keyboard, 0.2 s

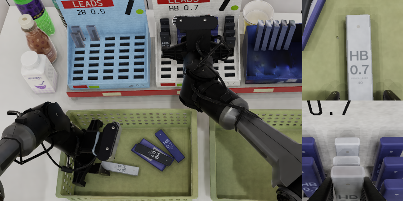R 27 740 527, 3 53 85, 100 0 -4, 19. L -187 858 279, 35 93 -10, -21 -2 -98, 32. Camera 879, -9 89 45, 99 10 0

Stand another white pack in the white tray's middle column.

R> f1 x8 L> x1
